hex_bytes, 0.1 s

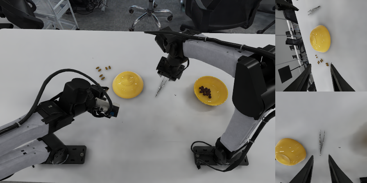R 120 630 401, -7 99 11, 91 11 -41, 34. L -138 614 309, 43 66 62, -28 75 -60, 45. Camera 715, -1 89 46, 100 1 0

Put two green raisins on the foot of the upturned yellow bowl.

8288697878078357C19CE7EA7E87FD8037D479485A
